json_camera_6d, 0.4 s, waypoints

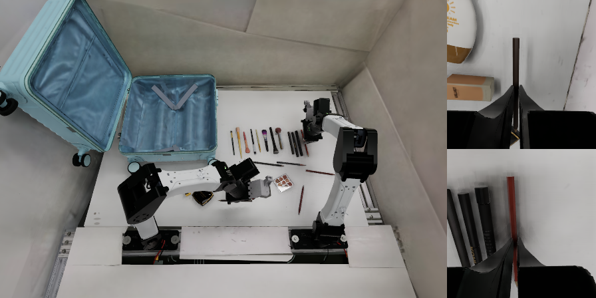R 377 -39 1120, -3 11 99, 100 -4 3, 6. L 54 194 935, 39 48 78, 0 85 -52, 6. Camera 965, 0 -51 -86
{"right": {"position": [0.377, -0.039, 1.120], "rotation": [-0.041, -0.993, 0.111, 0.999, -0.038, 0.030], "gripper": 0.006}, "left": {"position": [0.054, 0.194, 0.935], "rotation": [0.919, -0.208, -0.335, 0.003, 0.853, -0.522], "gripper": 0.006}}

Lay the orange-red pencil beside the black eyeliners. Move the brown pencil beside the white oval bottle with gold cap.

{"right": {"position": [0.378, -0.036, 1.121], "rotation": [-0.038, -0.992, 0.116, 0.999, -0.035, 0.026], "gripper": 0.000}, "left": {"position": [0.096, 0.196, 0.955], "rotation": [0.893, -0.242, -0.379, 0.023, 0.867, -0.497], "gripper": 0.000}}
